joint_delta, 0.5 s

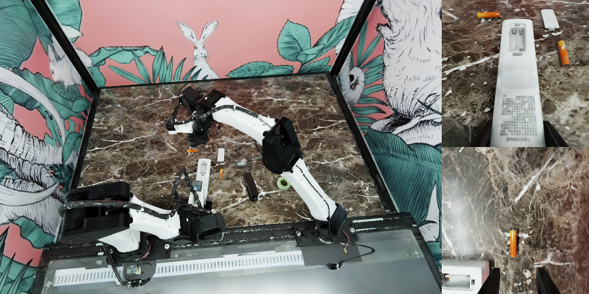R joints 46 142 134 -65 -11 -37, 358 113 75, 6 34 -94, 100 -9 3, 35. L joints -84 86 20 -4 -52 -65, 152 103 13, 79 -13 -59, -16 -99 -1, 48. Camera -155 38 853, 52 -3 -85, -8 -100 -2

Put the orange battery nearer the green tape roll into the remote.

R499514504499488497501 L500500500500500500456
